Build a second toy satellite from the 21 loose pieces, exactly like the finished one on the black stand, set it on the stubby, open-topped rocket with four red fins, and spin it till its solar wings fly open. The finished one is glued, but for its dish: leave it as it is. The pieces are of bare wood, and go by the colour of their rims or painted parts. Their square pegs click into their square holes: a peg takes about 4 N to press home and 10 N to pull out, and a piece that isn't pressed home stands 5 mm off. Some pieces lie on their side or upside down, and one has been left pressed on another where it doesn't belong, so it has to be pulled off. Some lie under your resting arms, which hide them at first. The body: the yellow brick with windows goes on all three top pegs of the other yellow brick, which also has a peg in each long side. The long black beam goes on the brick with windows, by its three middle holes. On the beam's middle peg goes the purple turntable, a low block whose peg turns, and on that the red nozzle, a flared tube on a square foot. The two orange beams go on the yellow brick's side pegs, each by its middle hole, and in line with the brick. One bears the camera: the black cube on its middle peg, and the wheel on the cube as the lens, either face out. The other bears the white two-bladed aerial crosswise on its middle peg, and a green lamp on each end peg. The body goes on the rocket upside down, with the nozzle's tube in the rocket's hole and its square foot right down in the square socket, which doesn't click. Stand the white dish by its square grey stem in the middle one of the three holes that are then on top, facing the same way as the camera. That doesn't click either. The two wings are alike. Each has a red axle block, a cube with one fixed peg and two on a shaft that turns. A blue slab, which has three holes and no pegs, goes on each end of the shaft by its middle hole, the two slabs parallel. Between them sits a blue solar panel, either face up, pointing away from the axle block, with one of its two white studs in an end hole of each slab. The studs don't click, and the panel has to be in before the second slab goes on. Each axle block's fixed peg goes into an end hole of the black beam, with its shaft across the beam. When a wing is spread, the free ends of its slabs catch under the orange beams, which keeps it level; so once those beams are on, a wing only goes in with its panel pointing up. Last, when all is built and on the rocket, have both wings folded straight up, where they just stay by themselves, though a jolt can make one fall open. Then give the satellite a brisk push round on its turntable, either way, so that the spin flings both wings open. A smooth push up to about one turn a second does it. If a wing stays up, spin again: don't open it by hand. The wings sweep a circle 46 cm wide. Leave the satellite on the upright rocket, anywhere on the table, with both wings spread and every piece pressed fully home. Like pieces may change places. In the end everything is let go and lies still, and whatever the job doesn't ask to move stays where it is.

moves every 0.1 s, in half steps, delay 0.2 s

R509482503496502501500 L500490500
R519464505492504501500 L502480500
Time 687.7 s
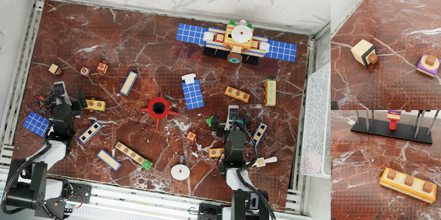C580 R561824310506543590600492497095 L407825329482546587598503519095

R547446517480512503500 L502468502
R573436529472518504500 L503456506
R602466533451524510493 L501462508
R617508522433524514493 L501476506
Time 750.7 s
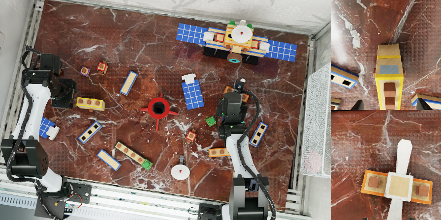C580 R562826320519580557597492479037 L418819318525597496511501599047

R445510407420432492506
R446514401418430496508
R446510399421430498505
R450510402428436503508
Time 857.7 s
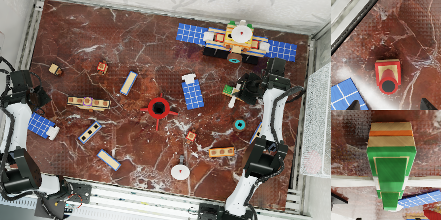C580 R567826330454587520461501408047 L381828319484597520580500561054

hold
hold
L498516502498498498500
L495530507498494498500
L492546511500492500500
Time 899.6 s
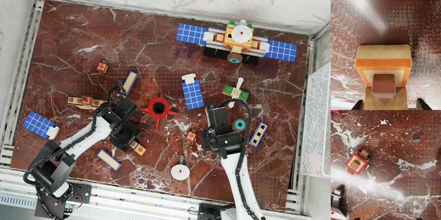C580 R544806284497598517598500520052 L473835277537586466561505579046

R601558561485476492513 L482452517498500498500
R605554561485470494509 L479442521
R591546551490468498510 L477436520
R579540542490468498506 L476436516
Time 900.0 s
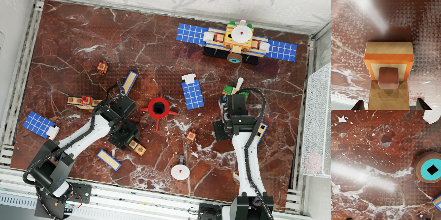C580 R560818292500600505597499525068 L471832279537586464560507579046

R553528526494474499500 L483452509
R535520519498480500500 L488468502
R517514505498486500500 L491480497
R510510500498492500500 L494482499
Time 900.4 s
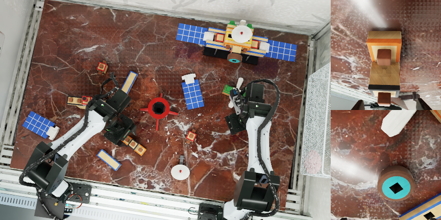C580 R571825297501600500594499535074 L469826281537586464561507579046

R506514497496494503500 L496482503
R505518493 L497482505
R505518491 L499482504
R500516490494500503500 L501486504
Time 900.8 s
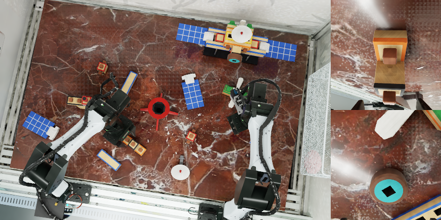C580 R572825298501600502592499539074 L468826280536586463561508579046

R498512490494500503500 L502492502
R498512490494500503500
R498510490494500503500
R498510490494500503500
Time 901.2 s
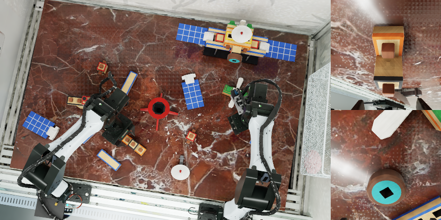C580 R572826298501600502592498539074 L468824281537586464562506578046

R498510490494500503500
R499506492
R497504494
hold
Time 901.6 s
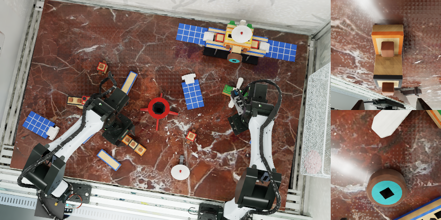C580 R573827297501600500592499539074 L468824281538585464562506578046

hold
hold
hold
hold
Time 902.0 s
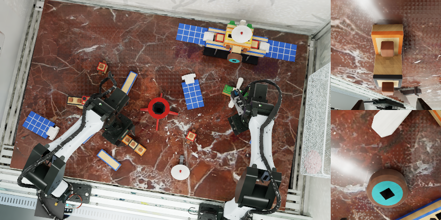C580 R572827297500600500592500539074 L468824281538585464562506578046

hold
R500514498
R500530498
R500548500
R501556508
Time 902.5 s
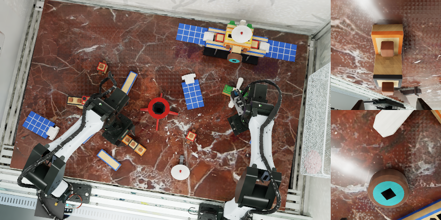C580 R572829296499600498592501539074 L468824281538585464562506578046

R502554514
R505546517508500497500
R505532519508500497500
R505524519508500497500
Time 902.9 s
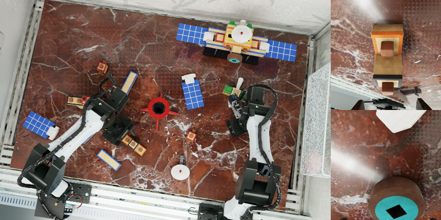C580 R572838294499600496592503539074 L468824281538585464562506578046

R504512516508500497500
R504506512506500497500
R502502510506500497494
R502500510504500497494
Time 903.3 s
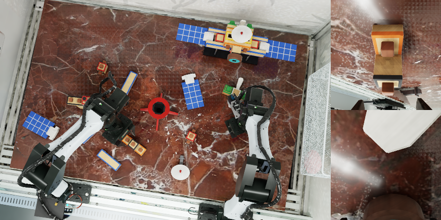C580 R572841296499600498592502539074 L468824281537585464562506578046

R503500508
R503500508
R503500508
R501500506
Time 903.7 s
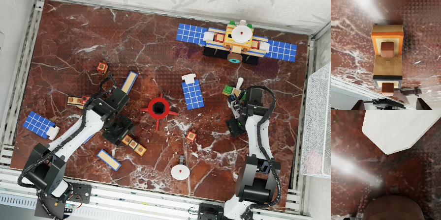C580 R572841296499600498592501539069 L468824281538585464562506578046

R503500504502502498493
R502500502502502500493
hold
hold
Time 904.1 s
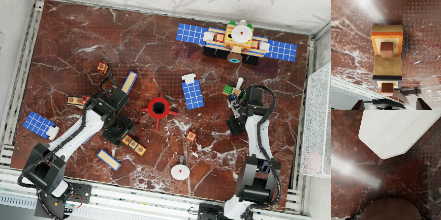C580 R572841297500600499592501539062 L468824281538585464562506578046

hold
hold
R500500498498500500460
R500498498500500500460
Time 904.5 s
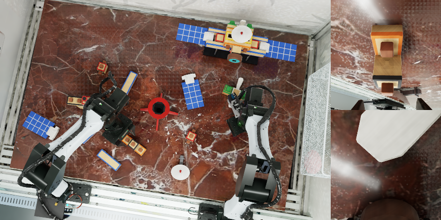C580 R572841297500600500592500539062 L468824281538585464562506578046

R500498500500500500460
R500498500500500500460
R500498500500500500460
hold
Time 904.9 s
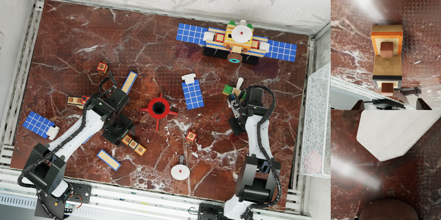C580 R572841297500600500592500539051 L468824281538585464562506578046

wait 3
R493466505504500499490 L470484501505496503500
R487432506 L444468503509492505500
R458412501506502501490 L408438506517484503500
R429400497509502503490 L383416504523480503500
R387420473505500503490 L363416501527476504500
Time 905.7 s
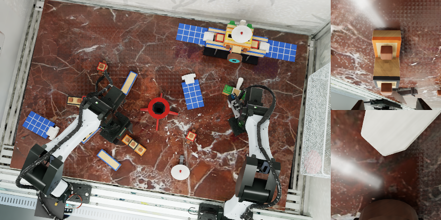C580 R571837297500600500592500538051 L463820284540586470557503582046

R361444455497502505490 L352430499528472508500
R345456451497504505490 L342460496524466514500
R340462450497506505490 L338478499525464518500
R343468452495508505490 L344496498521464521500
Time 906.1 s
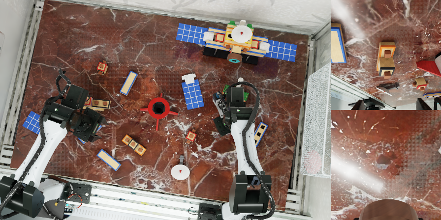C580 R550827294500600503590499543051 L441806289545589495538486591046

R345474451494510503490 L354504500520466523500
R346470457496512503490 L384506498516474522500
R344466461498514502490 L411506498513482520500
R347470465498516500490 L450504494508494515500
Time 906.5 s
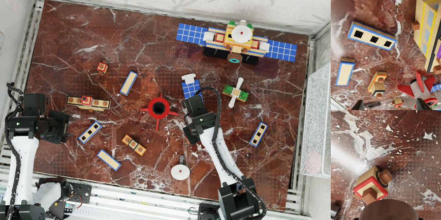C580 R523823286499600501589500546051 L416804291536592515516478596046

R353474464496520499490 L477504493506500511500
R355476464496522499490 L491506493503504508500
R357476464495524497490 L495506493503504506500
R371482465495526497490 L495504493503502506500
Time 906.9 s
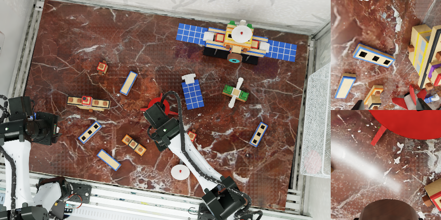C580 R497819281499600502590500544051 L411804291531593519513476596046

R386488467495526497490 L495504493
R426502469495524497490 L495502495
R454512475495520495490
R481516481495514495490
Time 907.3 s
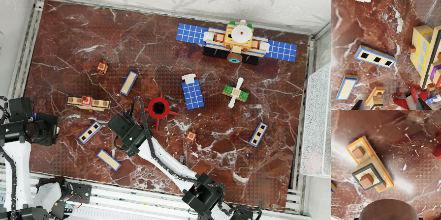C580 R475817276498600502593501537051 L410804290530593519514476596046

R488518490497510496490
R493512495
R496506499
R498506498
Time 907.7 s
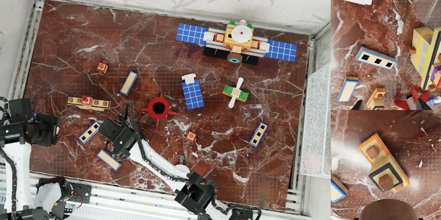C580 R473819274500600500595500532051 L410805290529594519514476596046

R497506496
R497506496
R497506496
R498506498
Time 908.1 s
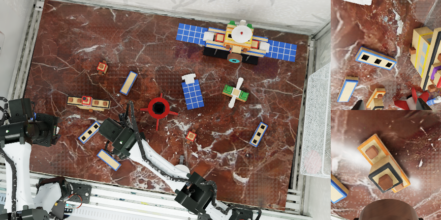C580 R473819274500600500595500531051 L410805290529594519514476596046

R500506498
R500504500
hold
hold
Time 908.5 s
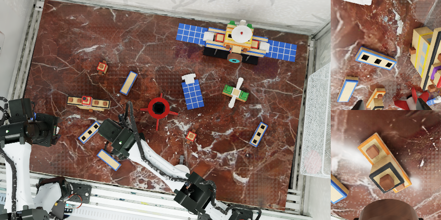C580 R472820274501600500595499531051 L410805290529594520514476596046

hold
R498506510
R495514519
R492520526500498502490
R488518528
R490510528503496506490
R492506526505498505490
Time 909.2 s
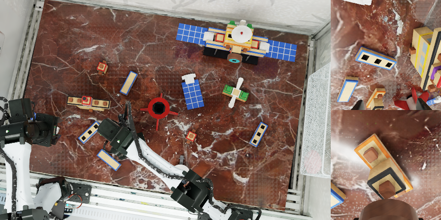C580 R472824274503600498595498531051 L410805290529594520514476596046

R491502520505498505490
R492504515503498506490
R496502513
R498502512
